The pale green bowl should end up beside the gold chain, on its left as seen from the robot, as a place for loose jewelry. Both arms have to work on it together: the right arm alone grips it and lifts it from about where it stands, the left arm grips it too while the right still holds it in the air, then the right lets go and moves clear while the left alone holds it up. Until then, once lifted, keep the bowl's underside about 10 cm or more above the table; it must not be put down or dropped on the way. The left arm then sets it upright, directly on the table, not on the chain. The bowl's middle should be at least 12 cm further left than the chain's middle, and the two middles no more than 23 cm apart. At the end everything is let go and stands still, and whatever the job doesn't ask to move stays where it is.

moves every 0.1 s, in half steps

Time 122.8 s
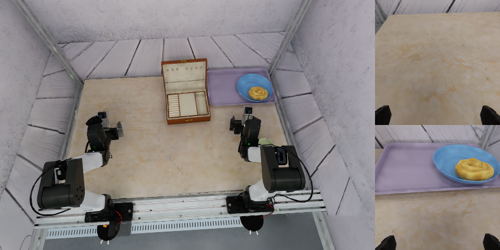C562 R569717377510541591599492493092 L402718368488548587599506511092

R509490484494502504460 L508484494494508502460
R517480471488504507460 L517468489488518503460
R539468434475510515471 L543436472474536509471
R559464405465514522491 L564408461465552512492
R570482377450516530495 L589414438453566516500
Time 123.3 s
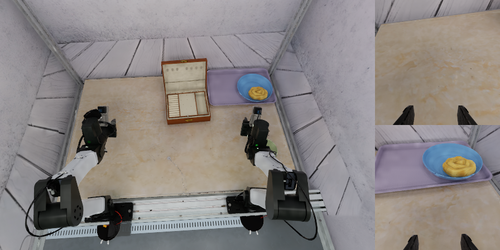C562 R577708368513547587599497487045 L407704367498554584599511496045

R567506363438516535500 L609446411437574517500
R560530351430514539500 L626486388425578518500
R550544340426510542500 L631502372419580520500
R542546340430506543500 L623502368423578520500
R534538346436502543500 L615500370427574520500
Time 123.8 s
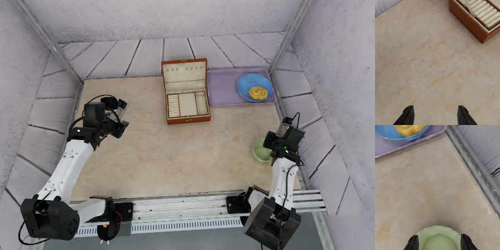C562 R597708342516575564594509466045 L431691355523579557584514447045

R517532369446498539500 L594508381433562517500
R505530392456494536500 L576510392441554515500
R488528427469490528500 L548508412455538512500
R484520453479490521500 L531504431466528508500
R481508477489490513500 L516502451476516505500
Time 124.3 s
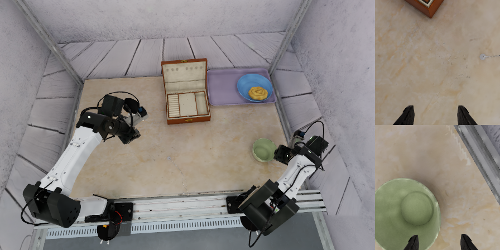C562 R602715325504590543590515460045 L444692342527592527565504424045

R487496489496492508500 L508500466484510501500
R488490495500494506500 L503500474490506499500
R490490497502496506500 L503498480492504498500
R492490500502496506500 L505498484494504498500
R492490500 L505496484494504498500
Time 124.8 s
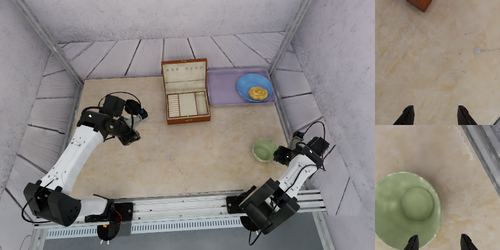C562 R601715324501591542591517462045 L445692340526594523563501422045

R492492500 L505496486496504498500
R494496500 L504494492
R496500500 L504496496
L502496498
hold
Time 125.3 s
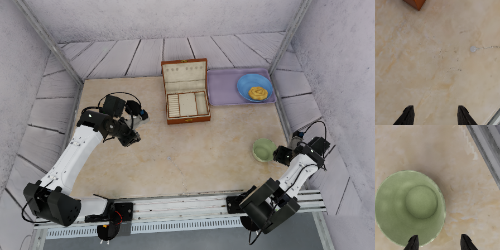C562 R600714324499590543591519463045 L445692338528594521562499421045

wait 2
R504514504 L502496500502504500500
R505528510 L504492500502508502500
R509554520 L508486498504516504500
R507578528 L510484499504522504500
R504580530 L512486497502526506500
R506568532 L512490495500530508500
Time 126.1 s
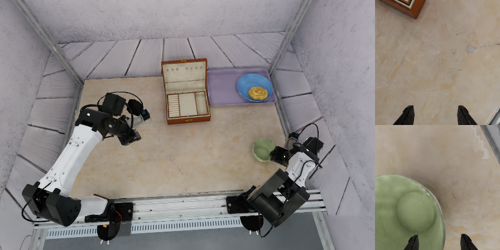C562 R601725328496591541591521465045 L447687338529593521553503415045

R513544527502504492500 L514494493499532510500
R511532519502506492500 L512496491499532510500
R510522508500506494460 L511496489499532510500
R504516502498506496460 L511494489499532512500
R500516496498504498476 L511494489499534512500
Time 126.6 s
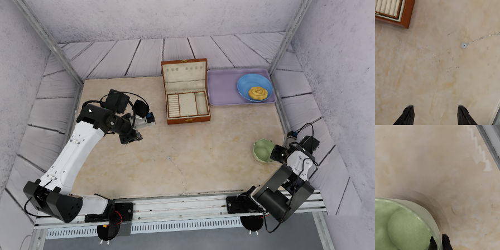C562 R602728331498590544591519464007 L451684336529594518534508406045

R498516494496504498493 L511496489499534512500
R498516494496504498494 L509498488499532512500
R496516494496504498494 L509498488499532514500
R496494494 L509500486501532514500
R494472492 L509500486501532514500
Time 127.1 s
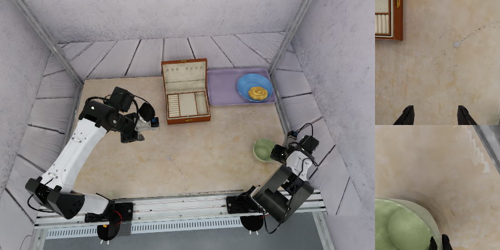C562 R602728332499590544591519463006 L455680334528595515512512402045

R482426493 L507502486501532514500
R472380499 L507502488501530516500
R443354513500494498494 L506504490501530516500
R409360511500492502494 L506506490501530516500
R370400505494478508494 L508508490501530516500
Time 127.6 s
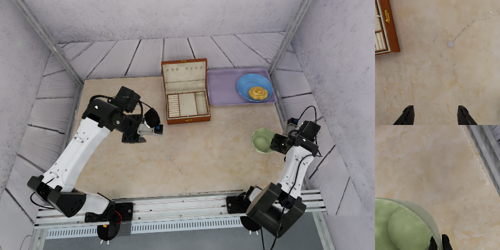C562 R593705337500589546594515471006 L458678331527595513491516402045

R352428499490468509494 L510510491501532516500
R346450502488460507494 L512512495501532516500
R347460508492458504494 L512514497501530516500
R349466514496458502494 L512516501503530516500
R353472523498460500494 L512518501503530516500
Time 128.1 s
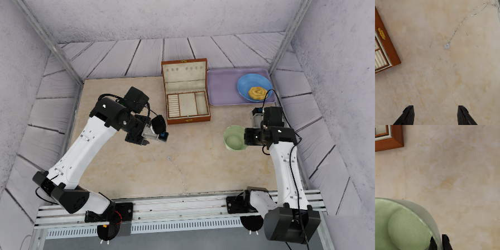C562 R559697339481591538598518506006 L463677329524596510470518406045

R356478529500462500494 L512518505503530516500
R356480535502462500494 L514518507503530516500
R356478541506460500494 L514518509503532516500
R351476549508460502494 L514520509503532516500
R347478550510458503494 L511520511503532516500
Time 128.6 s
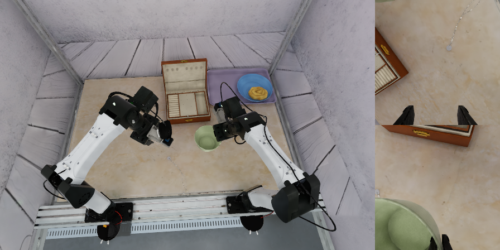C562 R527697344471592525590518539006 L468678330522597510450520415045

R345480550510456504494 L511520511503530516500
R347482546510454504494 L511520513501530516500
R350480544510452504494 L509520512501528516500
R368480535508456506494 L505520510499518514500
R387482526506460506494 L502520508499510512500
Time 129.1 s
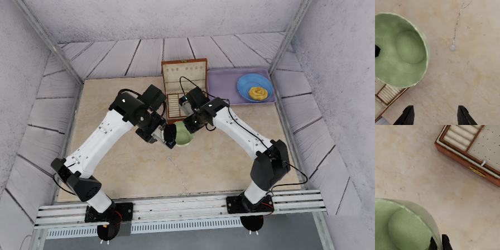C562 R497698352464592518575517564006 L472679332520598509436520426045

R423484514504470504494 L498518506497504510500
R448486507502478504494 L498518506497502510500
R472488499500486502494 L496518506498500508500
R486488495500490502494 L494518504497500510500
R492488496500492502494 L494516504498498508500
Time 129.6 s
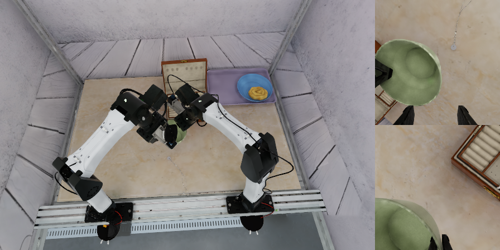C562 R489697354462591515569517571006 L473679332519598509435520427045

R492488496500494504494 L494516504498498508500
R490488497502494504494 L494516504496498508500
R490486497502496504494 L494516504496498508500
R492488500 L494512502498498506500
R494490500 L496504500
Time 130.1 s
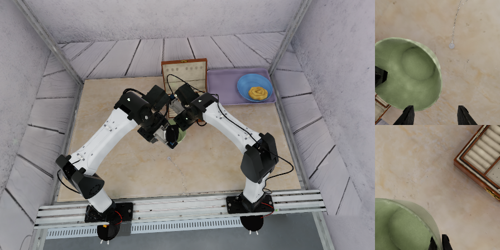C562 R488696354461591515567517572006 L472682333516598508434517427045

R498496498 L496500498
hold
hold
hold
hold
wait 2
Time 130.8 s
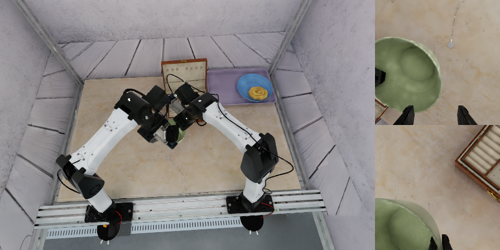C562 R488696354461591515567517572006 L472682333515599508434516427045

L500496498
L500494500
L500496500
L500496500
L500496500
L500496500
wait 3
L504510498
L508522496
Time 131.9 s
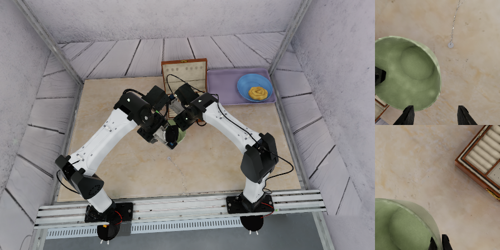C562 R488696354461591514567517572006 L472682332515599508434516426045

L512544497
L520558503502500502500
L520556509
L521550515
L517536519506500498500
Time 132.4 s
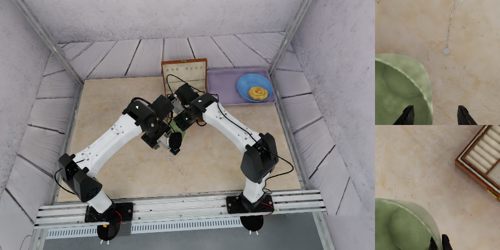C562 R488696354461591514567517572006 L473692330513599506434513426045

L513524517506500498500
L511512515506500498460
L507510510504500498460
L506508508502500500476
L504508506502500500495
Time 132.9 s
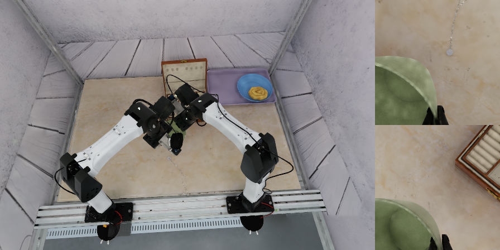C562 R488696354461591514566517573006 L474694331514599507434515427005

R500496502 L502508506
L502508506
L502508506
L500506504
L500506504
L500506504
R498496500 L500506504
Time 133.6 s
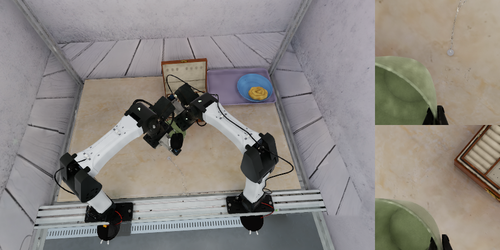C562 R488697354461591515567517573006 L475694331514599508434515427004

R498496500 L500504504
R498496500 L500504504
R498496500 L500504502
R498496500 L500504502
R498496500 L500504502
R498496500 L500504502
R498496500 L500504502
R498496500
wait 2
R498496500
hold
R498496500
R498496500
R496498500
R496498500
R496498500
R496498500500498502539
R496498500500498502539
R498500500500498500527
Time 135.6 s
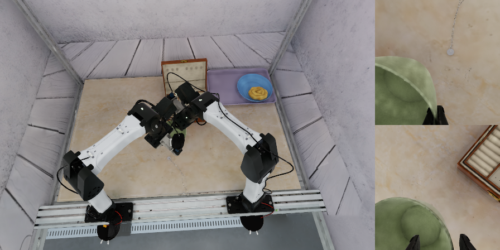C562 R487694354458590514566520572043 L475697332511599507433513426004

R508514500500498494500 L500486496
R510520503501500490500 L502478494502500494496
R512520503501500490500 L502478494502500494496
R510520503500500492500 L502478496504500494496
R518502499500500492500 L502478498504502494496
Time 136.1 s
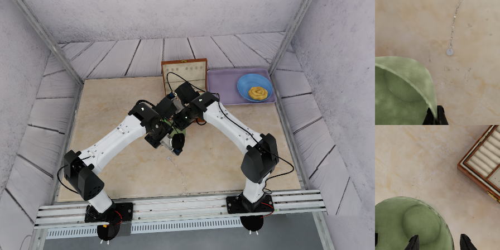C562 R487694354458590515566519572044 L475697332511599507434513426004

R526486495500500494500 L504482498502502494496
R551456489 L504488498
R571424486500504498500 L504496498
R603412485506522502500 L487496489
R623416484510540506500 L471496481
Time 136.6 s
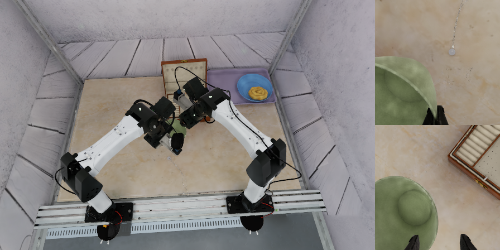C562 R498685352460590518570517569044 L475694332514599509434516427004

R633452475508550504500 L438492459500498500496
R633486477504556504500 L409494443
R613512486502552502500 L389498432498496502496
R594518497502546502500 L383502430
R562512505504534504500 L384520426494498502496
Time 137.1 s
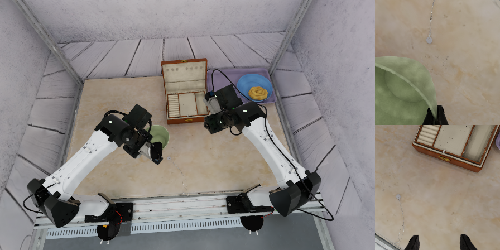C562 R522681346466588532587517546044 L456690321516598513438520424004

R542506508506526504500 L386536424492500504496
R522502509504516504500 L401570431492502504496
R511500511504510502500 L417594440492504504496
R507500512502508502500 L446618459492504502496
R505502510502506500500 L469626480496504500496
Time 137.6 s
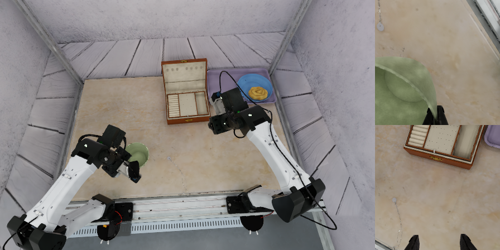C562 R525681346467588536590517541044 L436705306513599508441515420004

R505502510502506500500 L492612500
R505502510502506500500 L499596510502506496496
R506502508 L505566518506504496496
R504502504 L505550516504504496496
L503534510
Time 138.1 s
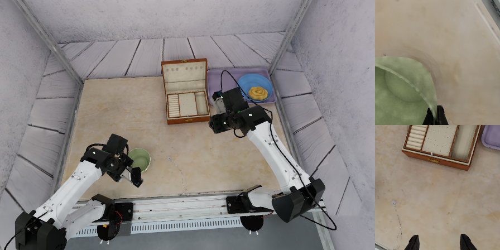C562 R526681347468587537591517539044 L436719307515598511440517422004

L502524504
L500520498
L498520494
L496520492494502502496
L497520490492500502496
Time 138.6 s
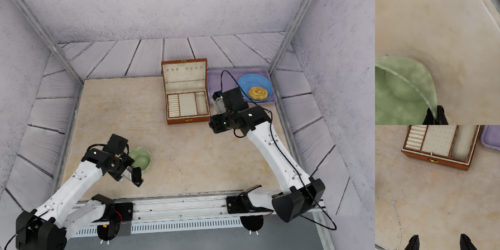C562 R526681347468587537591517539044 L436720308516598511440519422004

L496516492494500502496
L498510496
L498504498
hold
hold
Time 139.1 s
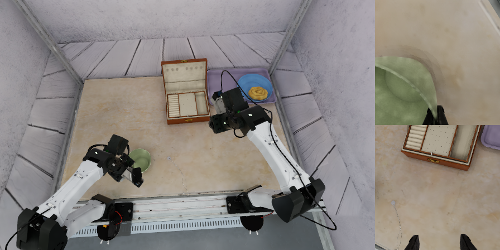C562 R526681347468587537591517539044 L436722308515598510440517422004

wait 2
L500512500
L500522500
L500524500
L502518502
L504506506
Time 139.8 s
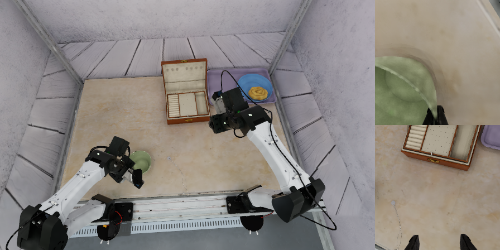C562 R526681347468587537591517539044 L436725307515598509440516422004

L504502506
L502500504500500500532
L502500502500500500532
L500500500500500500522
hold
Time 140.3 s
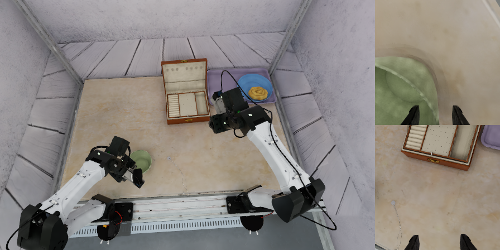C562 R526681347468587537591517539044 L436725308515598510440517422035

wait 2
L496476498
L492454496
L501406486
L511368479
L544372460
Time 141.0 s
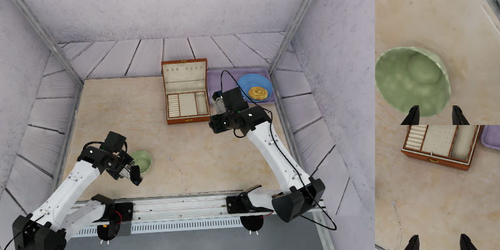C562 R526681347468587537591517539044 L438711309518597514439522424035

L567398441490498505500
L557442441486492509500
L534468460487484511500
L505486484494478510500
L494492496498482508500
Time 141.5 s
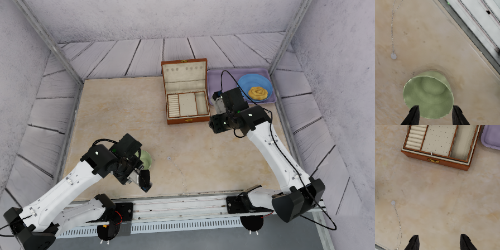C562 R526681347468587537591517539044 L450700300518598508437518425035

L492492502502488506500
L494492504504492504500
L496492504504494504500
L496490506504494504500
L498492504504496502500
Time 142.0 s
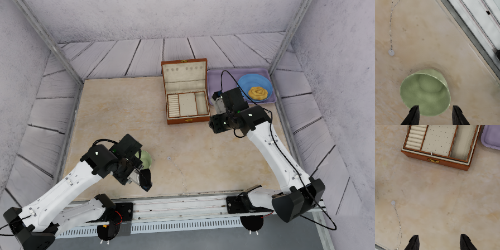C562 R526681347468587537591517539044 L449700300516598509440517422035

L498494504
hold
hold
hold
hold
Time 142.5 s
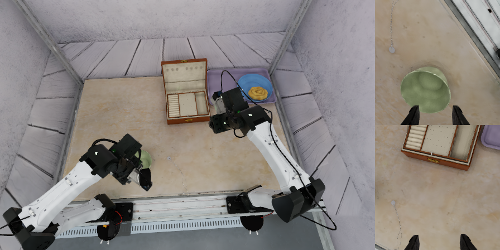C562 R526681347468587537591517539044 L449699300515598510440517422035

hold
hold
hold
hold
hold
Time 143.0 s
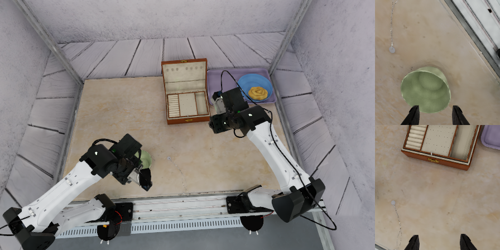C562 R526681347468587537591517539044 L449699300515598510440517422035

hold
hold
hold
hold
hold
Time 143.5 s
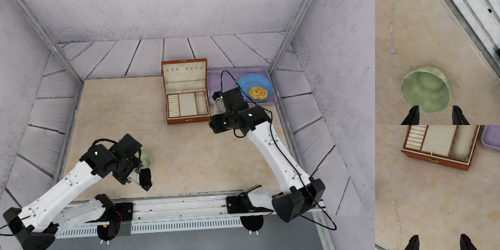C562 R526681347468587537591517539044 L449699300515598510440517422035

done
